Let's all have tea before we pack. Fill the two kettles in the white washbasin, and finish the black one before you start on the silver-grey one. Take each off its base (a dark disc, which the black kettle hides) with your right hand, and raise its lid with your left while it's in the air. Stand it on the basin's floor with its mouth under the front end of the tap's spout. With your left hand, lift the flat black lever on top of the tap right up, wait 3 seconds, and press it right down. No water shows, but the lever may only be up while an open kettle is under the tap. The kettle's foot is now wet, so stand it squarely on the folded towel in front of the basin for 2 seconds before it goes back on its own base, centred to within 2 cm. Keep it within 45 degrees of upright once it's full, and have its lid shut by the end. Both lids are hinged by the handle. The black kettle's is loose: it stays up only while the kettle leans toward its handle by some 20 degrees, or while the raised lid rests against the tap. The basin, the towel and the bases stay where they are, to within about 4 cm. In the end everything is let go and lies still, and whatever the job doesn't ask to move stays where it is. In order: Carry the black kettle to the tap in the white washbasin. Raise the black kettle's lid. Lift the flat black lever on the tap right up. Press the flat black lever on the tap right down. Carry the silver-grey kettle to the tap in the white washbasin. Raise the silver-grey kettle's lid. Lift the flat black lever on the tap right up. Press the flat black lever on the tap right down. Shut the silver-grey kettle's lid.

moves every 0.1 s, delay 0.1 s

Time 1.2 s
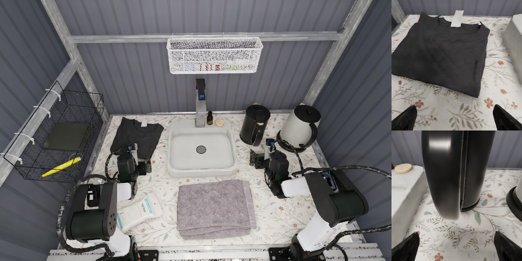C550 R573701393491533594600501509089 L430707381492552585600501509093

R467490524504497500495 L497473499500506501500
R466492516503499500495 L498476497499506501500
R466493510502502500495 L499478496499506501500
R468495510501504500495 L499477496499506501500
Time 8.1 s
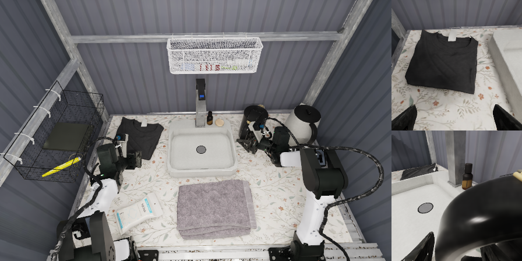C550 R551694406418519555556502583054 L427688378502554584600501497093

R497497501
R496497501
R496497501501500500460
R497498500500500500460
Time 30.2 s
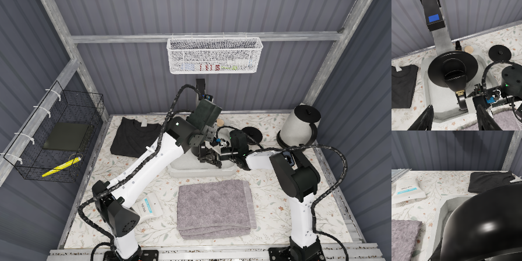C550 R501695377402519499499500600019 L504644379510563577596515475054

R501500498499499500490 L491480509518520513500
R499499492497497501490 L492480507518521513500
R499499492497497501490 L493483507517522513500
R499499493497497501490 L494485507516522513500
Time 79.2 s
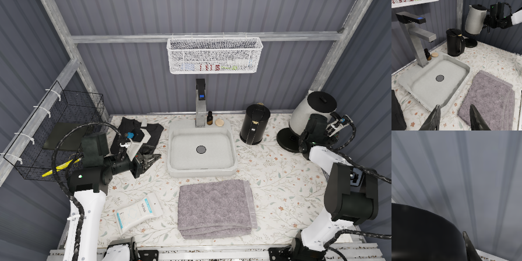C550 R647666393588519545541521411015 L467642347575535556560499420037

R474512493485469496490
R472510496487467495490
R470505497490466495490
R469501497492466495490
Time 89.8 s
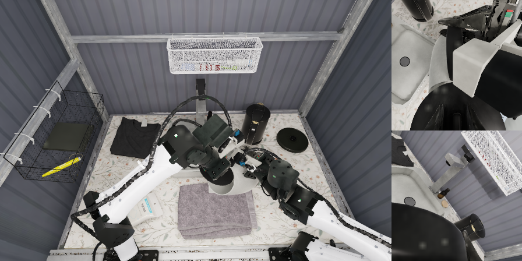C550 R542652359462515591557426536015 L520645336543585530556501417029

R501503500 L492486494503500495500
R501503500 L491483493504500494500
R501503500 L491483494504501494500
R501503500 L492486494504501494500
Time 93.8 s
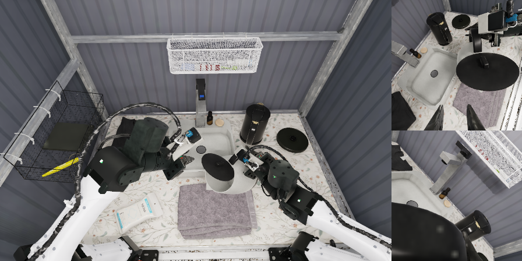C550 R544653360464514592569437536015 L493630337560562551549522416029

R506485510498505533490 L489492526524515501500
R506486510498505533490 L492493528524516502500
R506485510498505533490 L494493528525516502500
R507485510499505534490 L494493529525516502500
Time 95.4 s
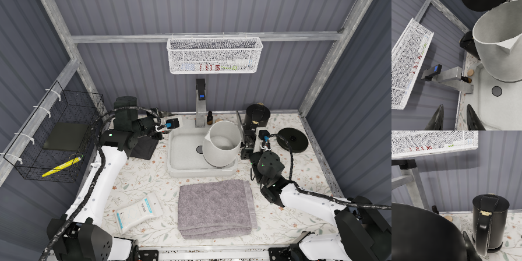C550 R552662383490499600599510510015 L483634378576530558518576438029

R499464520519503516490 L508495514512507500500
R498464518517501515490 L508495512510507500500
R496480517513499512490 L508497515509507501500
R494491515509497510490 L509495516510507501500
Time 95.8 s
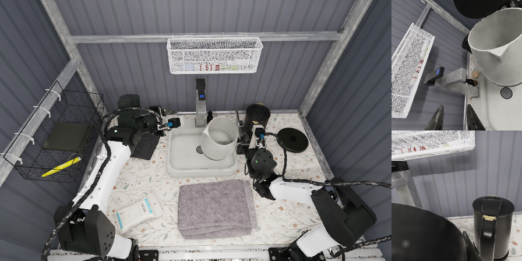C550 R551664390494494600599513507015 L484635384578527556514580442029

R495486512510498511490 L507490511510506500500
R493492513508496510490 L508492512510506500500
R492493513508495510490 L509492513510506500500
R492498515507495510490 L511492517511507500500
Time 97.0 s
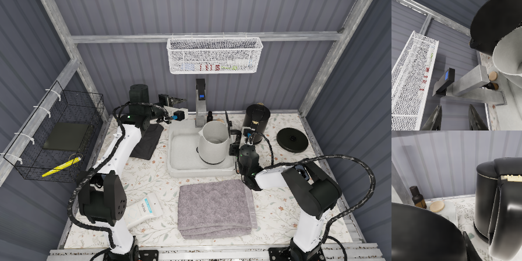C550 R547686401500514599599510498015 L489638402584519551505591458034

R484498514490511508490 L512495510508507500500
R484497514494509507490 L512495508508506500500
R484497514497507507490 L512496507507506501500
R489496510499506506490 L510496502505505500500
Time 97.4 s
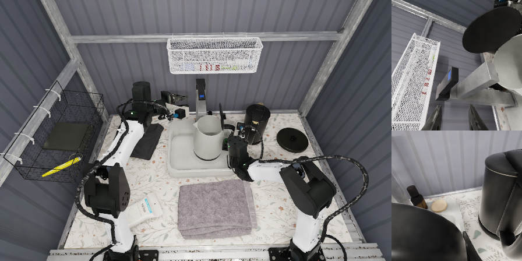C550 R541687405507524597599512489015 L491638406586517549503593463034

R490498508500504505490 L510496503505505500500
R491497507501503504490 L510497503504505500500
R491494507502502504490 L509497503504504500500
R493493506502502503490 L509498502504504500500
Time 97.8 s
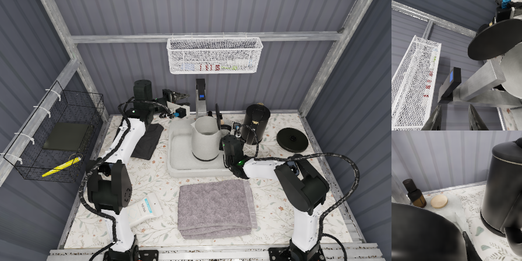C550 R539690407510528595599510487015 L492638409587515548502594467034

R494495504501501502490 L509498501503504500500
R496497504501501501490 L510497501503505500500
R496499503500501500490 L509497500503504500500
R497503503499501499490 L508499498502504500500
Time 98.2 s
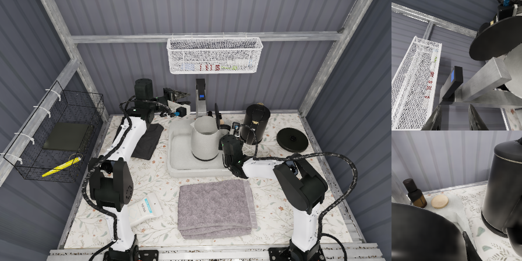C550 R539691407510528595599510487015 L493638411587514547501595469034

R497505503498500497490 L508499496501503500500
R497505503498500497490 L508499496501503500500
R497505502498500497490 L507499497
R498506502498501498490 L507499497
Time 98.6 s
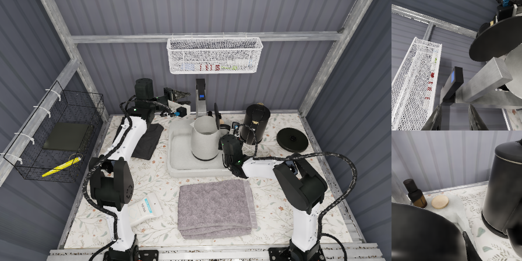C550 R539690408510528596599509487015 L493638411588514546500595470034

R498506502 L506499497
R498506502 L504499498
R498506502
R499506501
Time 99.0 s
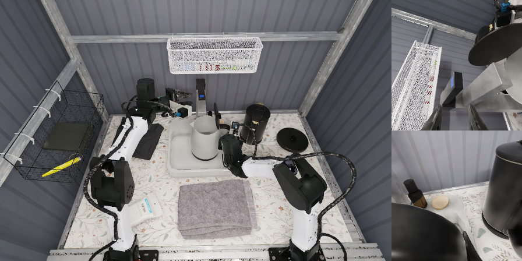C550 R538690408510528596599509487015 L495638410589514544500595470034

R499506499
R500506498
R501506498
R501506498
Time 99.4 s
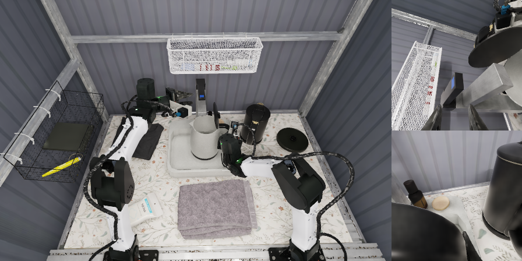C550 R538690408511528596599509486015 L495637410589514544500595470034

R501506498
R501506498
R500505498
R500505499
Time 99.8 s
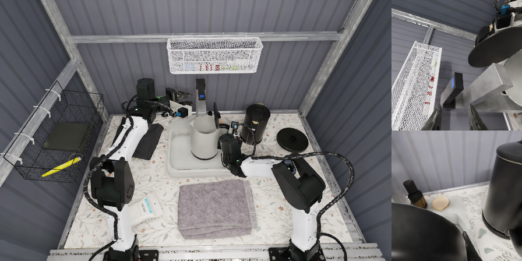C550 R538690408511528595599509486015 L495637410589514544500595470034

R500505499
R500505499
R501505499
R500505499
R500505499
R500505499
R500505499
R500505499
R500505499
R500505499
R500504499
R500502499 L508501504
R500500500500500500490 L517503508
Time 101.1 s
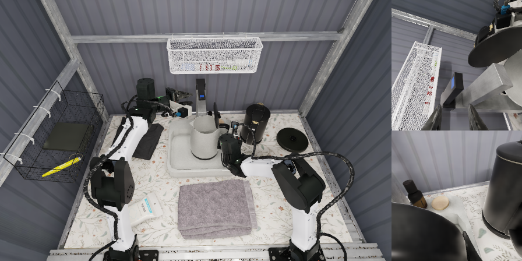C550 R538690408511528595599509486015 L495637410589514544500596470034

L527505512
L531507514
L527501516498498499500
L520493517498496497500
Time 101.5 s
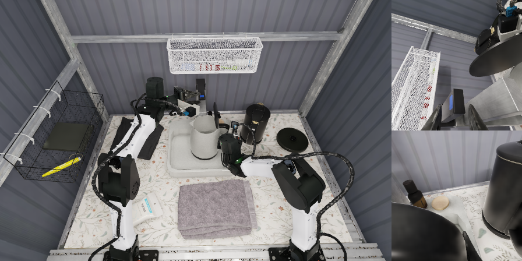C550 R538690408511528595599509486015 L504639412590514541499596471034

L509481517498493495494
L502474515497491494494
L498476512498492494500
L496467514502491493500
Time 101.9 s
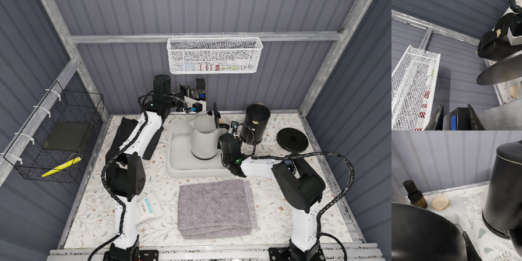C550 R538690408511528595599509486015 L509638416590513542501594467029

L495463515504491492500
L496461517505491492500
L495466514505491493500
L495469513505491494500
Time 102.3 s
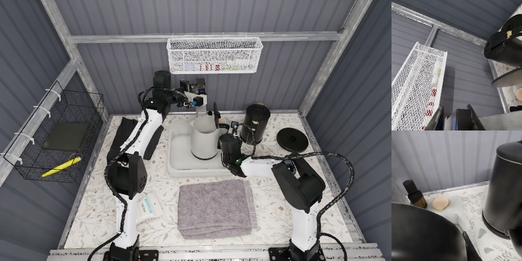C550 R538690408511528595599509486015 L509633419589510544507593465029

L495472513505492494500
L495470513506492494500
L495471513506492494500
L494471512506492494500
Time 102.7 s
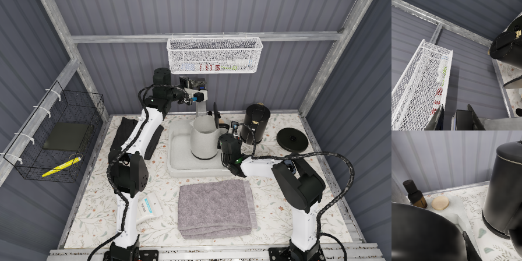C550 R538690408511528595599509486015 L509630421589508546510593464029

L494470512506492494500
L494471511506492494500
L494474509506493495500
L494476508507493496500
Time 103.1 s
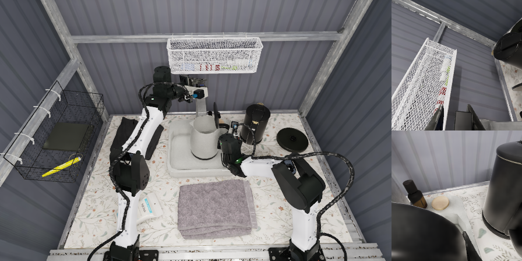C550 R538690408511528595599509486015 L509629422588506547513592463029

L494476507508493496500
L494476506508493497500
L494476507508493497500
L494477506508494497500
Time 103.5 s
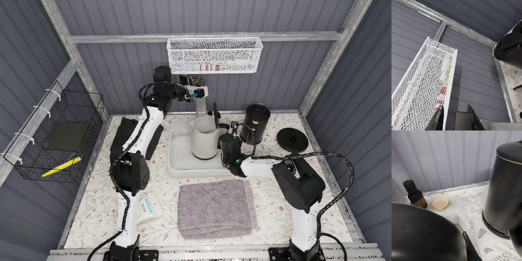C550 R538690408511528595599509486015 L509628423588506548514591462029

L496478504508495497500
L497480502508497498500
L497483500507498498500
L497485499506499499500
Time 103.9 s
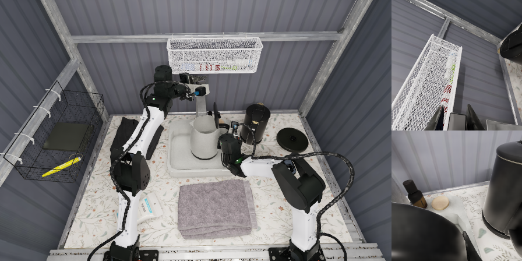C550 R538690408511528595599509486015 L509627424586504551517592464029

L497485499506499499500
L499496497503500499500
L500507496500500500500
L500507497
L499506496
L499505494
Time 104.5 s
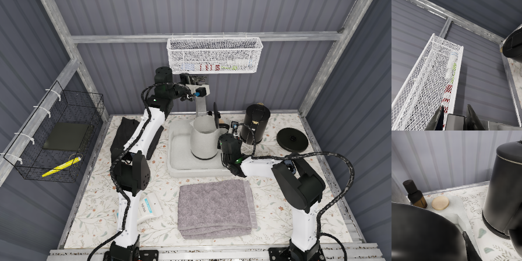C550 R538690408511528595599509486015 L509627425585502552518593467029

L499505493497501501500
L499505493497501501500
L499505493497501501500
L499505493496501501500
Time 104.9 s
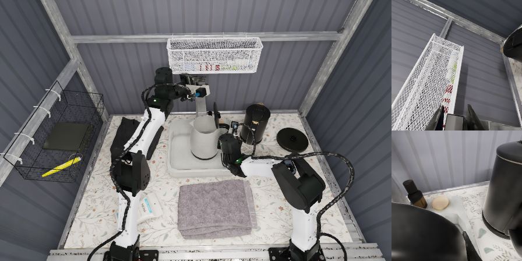C550 R538690408511528595599509486015 L509627425585501553519593468029

L499504493496502501500
L500504494496502501500
L501505495496502501500
L501505495496502501500
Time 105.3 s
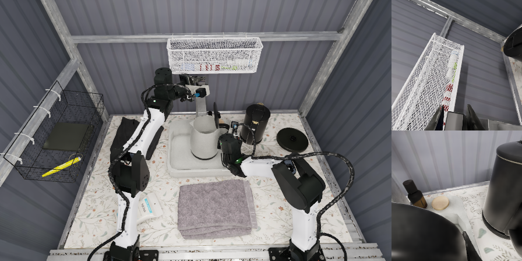C550 R538690408511528595599509486015 L509627424584502553519593468029

L501505497497502501500
L501506498497502501500
L501506499
L501506500
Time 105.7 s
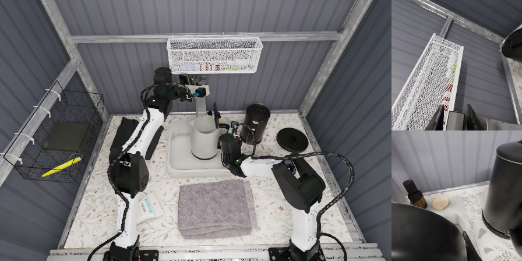C550 R538690408511528595599509486015 L509627424585503553518592466029

L501505500
L501503501
L501502501
L501502502
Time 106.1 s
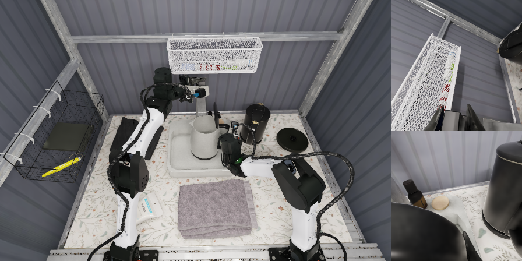C550 R538690408511528595599509486015 L509628423585504552518592464029

L501501502
L501501502
L501501502
L500509497501501503500
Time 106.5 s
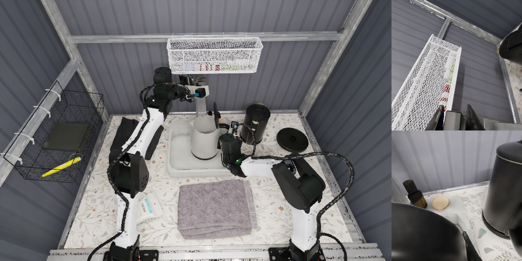C550 R538690408511528595599509486015 L509627423585504552517592465029

L500515492502502506500
L499524485503504510500
L498529480504505512500
L499525482502505510500
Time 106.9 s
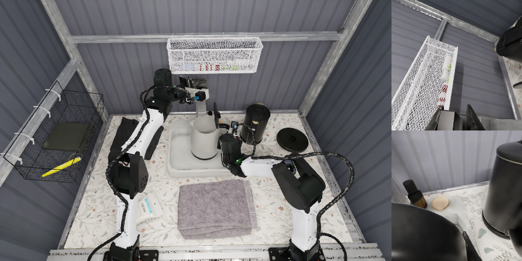C550 R538690408511528595599509486015 L509630421586506551512594469029

L500528485500505509500
L501530488499506509500
L501534488497506508500
L501532489496505507500
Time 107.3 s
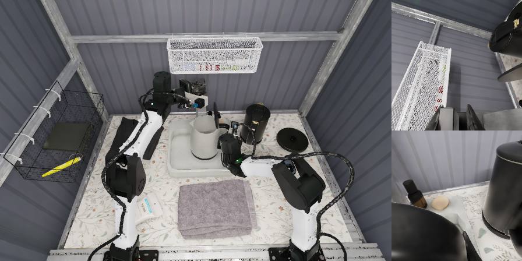C550 R538690408511528595599509486015 L508633419587509549504597475029

L501533490494505506500
L501533492493504506500
L501534492492504505500
L501535492492504505500
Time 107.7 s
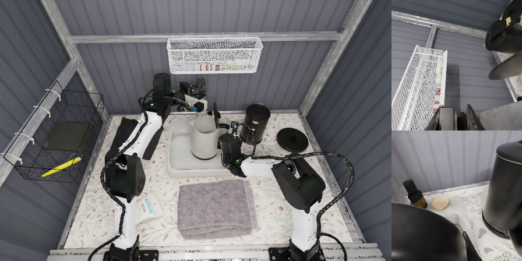C550 R538690408511528595599509486015 L508635417587511547499598479029

L501537492491504505500
L501537493491504505500
L501536493490503505500
L501535494489502504500
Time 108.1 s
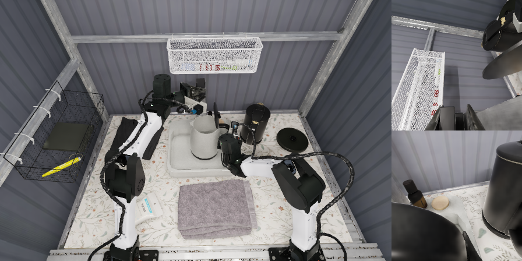C550 R538690408511528595599509486015 L508636417588512546496598482029

L501534494488502503500
L502533494488502503500
L502533494487502503500
L502533494487502503500
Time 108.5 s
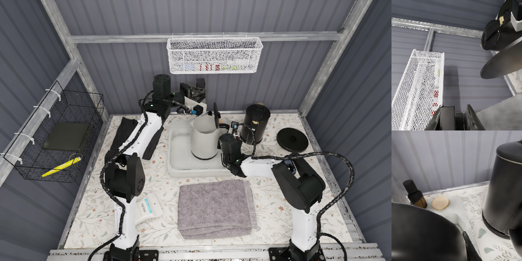C550 R538690408511528595599509486015 L508637416588512545495598483029

L501531495488501503500
L501527497490501502500
L501520500492500502500
L501515501494499501500
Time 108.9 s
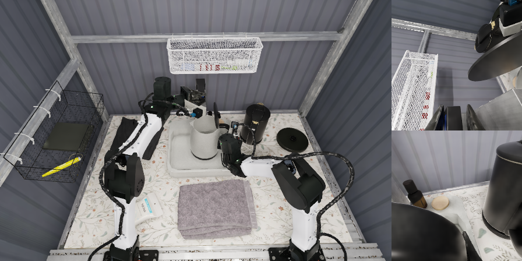C550 R538690408511528595599509486015 L508640415589515543494598479029

L501515501494499501500
R499494501502500502490 L497505503498500499513
R498488502504501504490 L492495505501500497513
R498485503505501505490 L493495505502500497507
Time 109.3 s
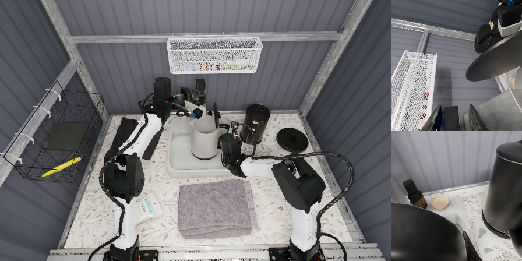C550 R538690408511528595599509486015 L508641415589516542494597477038

R498482503506501506490 L494492506503499497500
R498480504507501506490 L495492506503499498500
R498480504507501506490 L495492506503498498500
R498481504507501506490 L495492507503498498500
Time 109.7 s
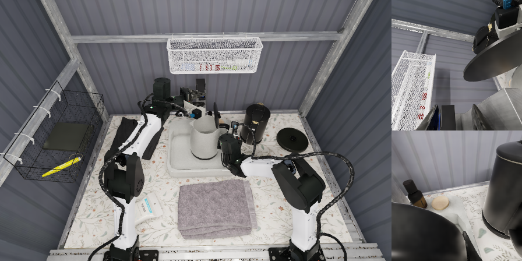C550 R538690408511528595599509486015 L508642414590516541494597476041

R498480504507501506490 L495492507503498498500
R498480504507501506490 L495492506503498498500
R498480504507501506490 L497492506504499499500
R498480504507501506490 L500492504504499499500
R498481504507501506490 L503492503505500499500
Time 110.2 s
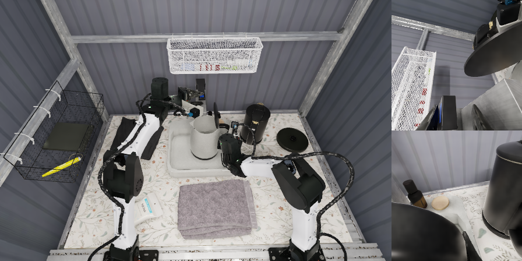C550 R538690408511528595599509486015 L506642415589516542495597475041

R498481504507501506490 L503492502504500499500
R498481504506501506490 L503493502504500499500
R498481503506501506490 L503492500504500500500
R498482503506501506490 L502493500503500500500
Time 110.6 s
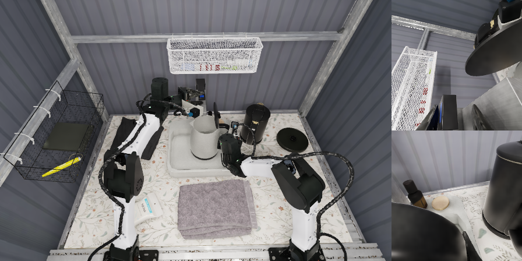C550 R538690408511528595599509486015 L506642416589514543496597476041

R498482503506501506490 L501494500
R498483503506501506490 L500495500
R499484503505501505490 L500496500
R499486502504501504490
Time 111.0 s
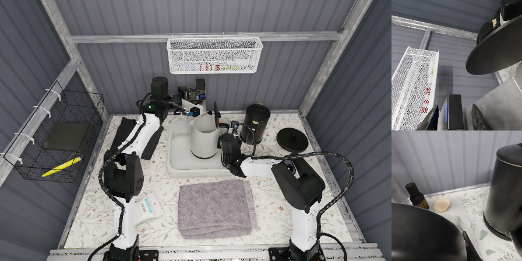C550 R538689409511526596598511486015 L506640416589513543496597478041

R500487502504501504490
R499488502503501503490
R499488502503501503490
R499489502503500502490
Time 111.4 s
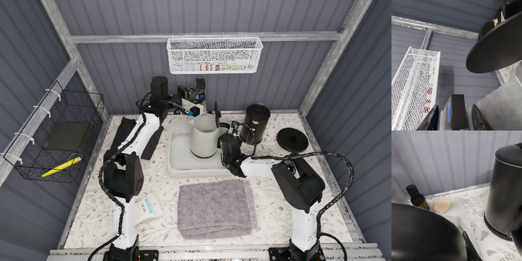C550 R538689409511526596598512485015 L506640416589513543496598479041

R499489502503500502490
R499489502503500502490
R497478500509495502490 L491497495501500501500
R494467498516490503490 L483492489502501501500
